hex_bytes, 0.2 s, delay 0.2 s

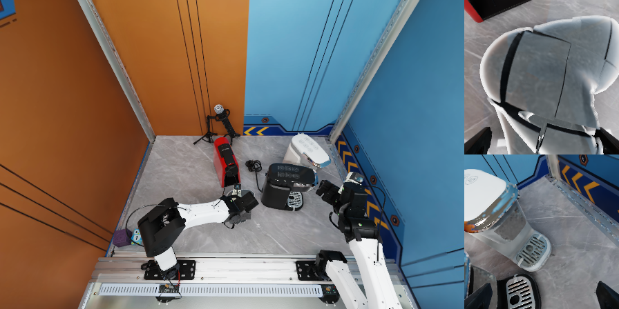R 402 689 378, 23 53 82, 86 27 -42, 95. L 8 856 366, 4 88 48, 99 1 -11, 95. Camera 896, -1 78 63, 100 1 0

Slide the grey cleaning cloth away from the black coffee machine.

80080080080080080000078469B7C88807FF72F000
